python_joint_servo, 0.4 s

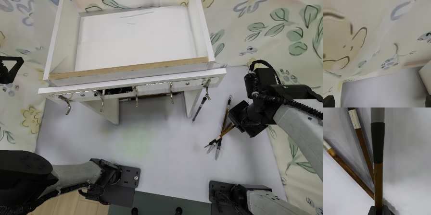R joints 7 84 57 -62 1 55, 238 -201 74, 0 -1 -100, -74 -68 1, 7. L joints 64 91 96 -61 48 48, 276 504 307, 83 1 -55, 1 -100 0, 94. Camera 89 12 614, 31 12 -94, 15 -99 -7
right.servo_j([0.129, 1.473, 0.993, -1.087, 0.015, 0.961])
right.gripper.move(0.007)
left.servo_j([1.113, 1.585, 1.677, -1.060, 0.838, 0.829])
left.gripper.move(0.094)

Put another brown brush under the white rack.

right.servo_j([0.015, 1.376, 0.909, -1.062, 0.012, 0.119])
right.gripper.move(0.000)
